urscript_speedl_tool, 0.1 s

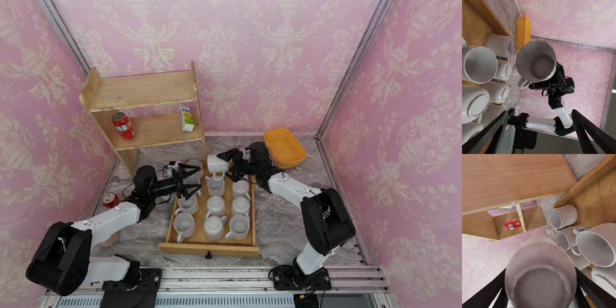R -39 677 505, -85 33 40, 21 93 -31, 76. L -130 663 426, 91 12 39, 6 -98 17, 95. Camera 890, 0 77 63, 100 1 0

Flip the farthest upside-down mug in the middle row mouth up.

speedl(in_tool([-0.008, -0.004, -0.001, 0.10, -0.05, 0.08]), a=5) # right
rq_move(88) # right
speedl(in_tool([0.006, -0.012, 0.009, 0.00, 0.00, 0.00]), a=5) # left
rq_move(0) # left
